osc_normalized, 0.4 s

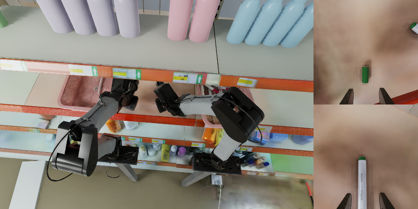R 284 31 45, 59 23 -78, 47 -88 10, 39. L 255 190 67, 50 -12 -86, -31 -95 -5, 36. Camera -180 34 844, 48 3 -88, 9 -100 1

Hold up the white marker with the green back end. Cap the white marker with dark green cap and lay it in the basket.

[0.000, 0.001, 0.000, 0.000, 0.000, 0.000, 0.15, -0.010, -0.013, -0.069, 0.024, 0.077, -0.013, 0.21]
